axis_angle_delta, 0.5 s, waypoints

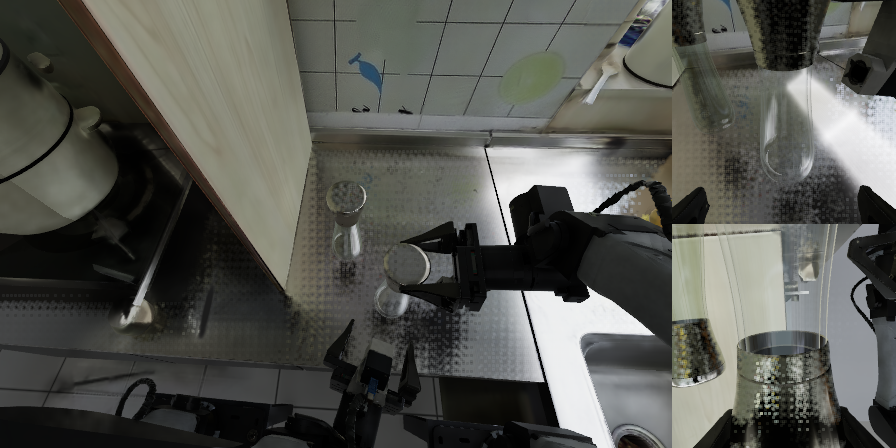R 224 -74 365, 4 98 -21, -100 4 2, 64. L 145 -45 256, 95 -27 -18, -28 -96 -2, 93. Camera 61 0 747, 51 7 -86, 8 -100 -3

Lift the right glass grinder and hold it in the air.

right position: 0.1 0.0 5.4; rotation: 0.09 -1.00 -0.02 0.6; gripper: 6.3
left position: 0.0 0.0 0.0
